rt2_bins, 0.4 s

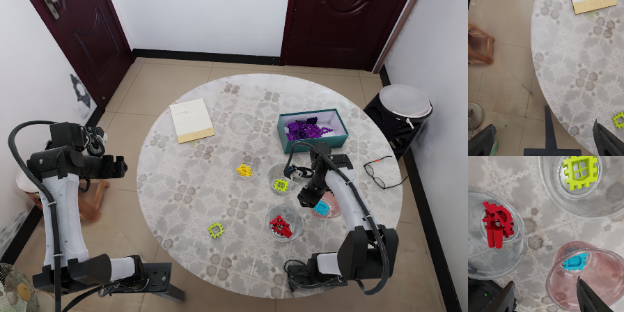R 235 -290 152, 6 8 -100, 78 -62 0, 58. L 271 356 319, 47 -1 -88, 2 -100 3, 92. Camera -136 -34 980, 56 0 -83, -2 -100 -2

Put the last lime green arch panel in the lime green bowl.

0 120 172 122 130 131 114 94 128 128 128 128 128 128 0
